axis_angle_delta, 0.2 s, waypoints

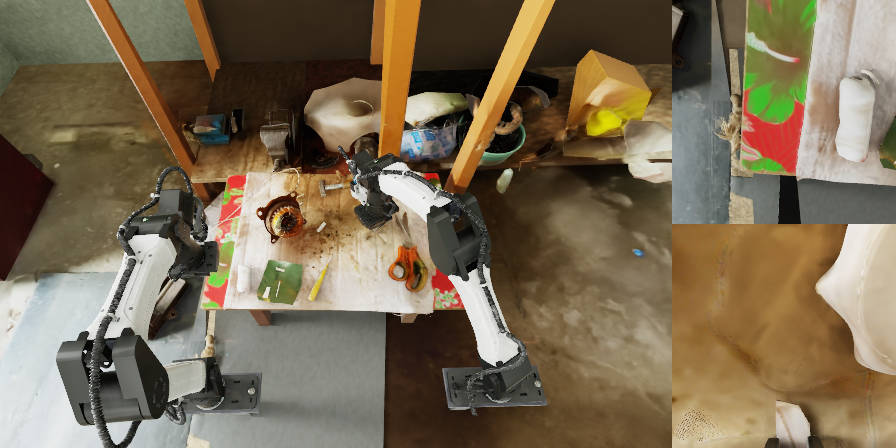R 416 -78 13, 0 0 -100, 49 -87 0, 12. L 246 326 134, 17 1 -99, 6 -100 0, 14. Camera -114 24 916, 51 0 -86, -2 -100 -2

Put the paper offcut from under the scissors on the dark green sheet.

right rotation: -0.23 0.94 -0.26 1.2; gripper: 0.8
left position: 0.0 0.0 0.0; rotation: 0.01 0.89 0.45 0.2; gripper: 1.3
